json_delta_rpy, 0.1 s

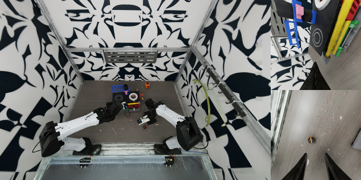R 192 -156 78, -7 24 -97, 91 41 4, 45. L 294 120 204, 84 12 -53, -51 -16 -85, 0. Camera -129 -46 891, 63 -2 -77, -1 -100 1

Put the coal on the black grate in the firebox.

{"right": {"grip": 0.50}, "left": {"position": {"x": -3.0, "y": 16.9, "z": 2.2}, "rotation": {"roll": -3.1, "pitch": 4.2, "yaw": 1.5}}}
